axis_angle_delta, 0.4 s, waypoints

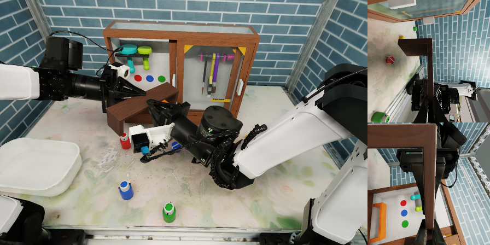R 251 62 240, 64 75 18, -5 -19 98, 8. L 280 92 247, 9 -98 -19, -5 -19 98, 8. Camera -118 -12 522, 74 -2 -68, 1 -100 3

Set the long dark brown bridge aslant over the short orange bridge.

right position: 0.0 0.0 0.0; gripper: 0.0
left position: 0.0 0.0 0.0; rotation: 0.87 -0.46 -0.18 0.1; gripper: 2.3
